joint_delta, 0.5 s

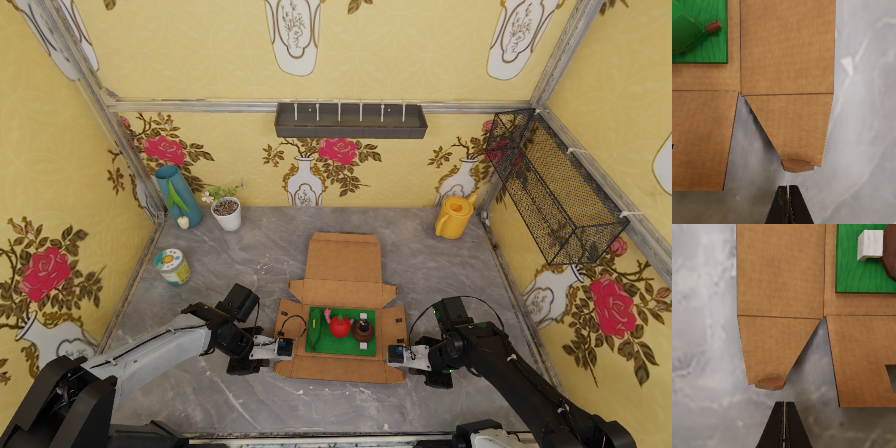R joints 8 67 34 -50 -22 -77, 170 -217 47, 4 39 -92, 100 -7 2, 0. L joints -27 82 43 -43 21 66, 193 141 44, -5 -38 -92, -100 8 2, 0. Camera -68 -16 845, 66 -2 -75, -2 -100 1

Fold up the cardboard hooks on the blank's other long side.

R503493494500508506500 L494490493506489492500
